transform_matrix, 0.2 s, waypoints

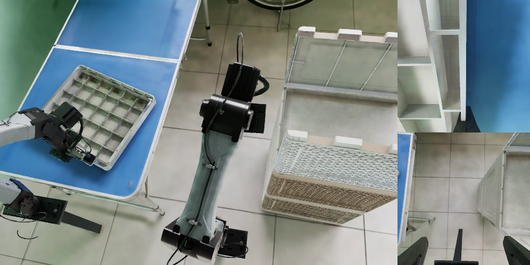R 272 -341 307, 47 1 -88, 3 -100 1, 92. L 198 208 32, -3 0 -100, -95 31 3, 2. Camera -91 -370 976, 41 15 -90, 17 -98 -9
right matrix: 0.881 0.032 0.472 0.272 0.031 -0.999 0.009 -0.341 0.472 0.007 -0.882 0.307; gripper: 0.092
left matrix: -0.310 -0.950 -0.029 0.198 -0.951 0.310 0.003 0.208 0.006 0.028 -1.000 0.032; gripper: 0.002

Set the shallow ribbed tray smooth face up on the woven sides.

right matrix: 0.833 0.040 0.552 0.264 0.024 -0.999 0.036 -0.321 0.553 -0.016 -0.833 0.336
left matrix: -0.310 -0.946 0.095 0.232 -0.950 0.306 -0.054 0.191 0.022 -0.107 -0.994 0.086; gripper: 0.000
